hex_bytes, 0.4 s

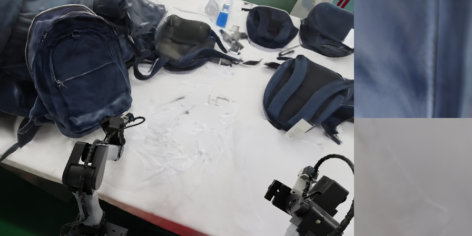R 401 693 146, 24 87 43, 85 2 -52, 93. L -257 923 536, -49 33 81, 22 94 -26, 10. Camera 1014, 8 86 51, 100 -9 0

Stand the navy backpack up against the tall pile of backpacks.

8008008008008008000007F88097FE800800800FFF
